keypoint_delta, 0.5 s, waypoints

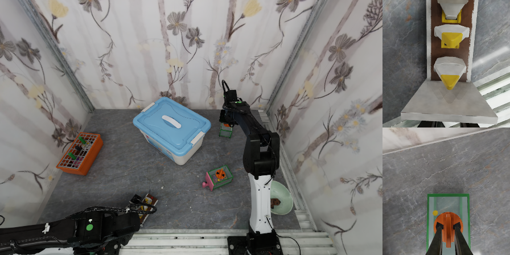R 211 704 629, 11 86 49, 97 1 -23, 16. L -234 758 123, 13 96 24, 88 0 -48, 28. Camera 803, 0 77 63, 100 -1 0

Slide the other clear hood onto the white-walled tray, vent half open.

R501514503506501497492501500 L498511499500502491493502496
